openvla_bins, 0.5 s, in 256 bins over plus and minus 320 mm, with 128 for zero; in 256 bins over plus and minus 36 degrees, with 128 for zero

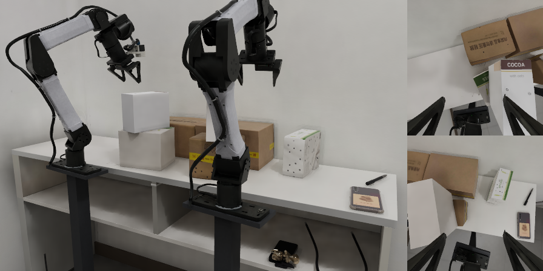R 162 -162 1033, 17 72 68, 95 7 -31, 92. L -278 -215 1309, 35 76 55, 72 15 -68, 92. Camera 370, 0 -98 -20

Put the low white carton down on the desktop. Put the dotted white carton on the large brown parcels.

90 127 134 146 83 113 255 140 133 93 146 145 118 255
